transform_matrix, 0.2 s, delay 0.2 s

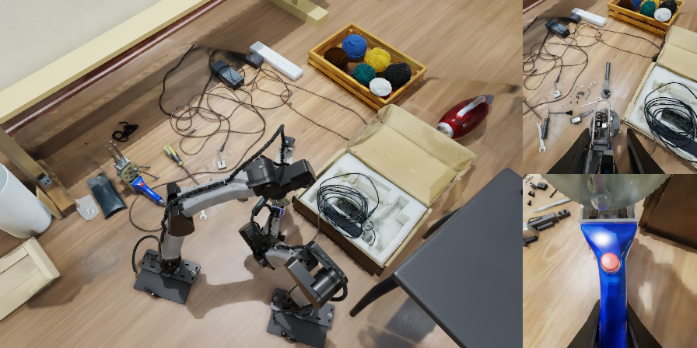R 219 -67 25, 71 3 -71, 2 -100 -3, 24. L 312 -72 306, 74 7 -66, 8 -100 -2, 42. Camera -264 -190 1260, 48 16 -86, 29 -96 -1
right matrix: 0.708 0.017 0.706 0.219 -0.010 -0.999 0.033 -0.067 0.706 -0.030 -0.708 0.025; gripper: 0.024
left matrix: 0.663 0.078 0.744 0.312 0.038 -0.997 0.070 -0.072 0.747 -0.018 -0.664 0.306; gripper: 0.042

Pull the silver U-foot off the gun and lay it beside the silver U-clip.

right matrix: 0.717 0.023 0.697 0.217 -0.001 -0.999 0.033 -0.067 0.697 -0.024 -0.717 0.023; gripper: 0.000
left matrix: 0.659 0.084 0.747 0.311 0.042 -0.996 0.075 -0.068 0.751 -0.018 -0.660 0.310
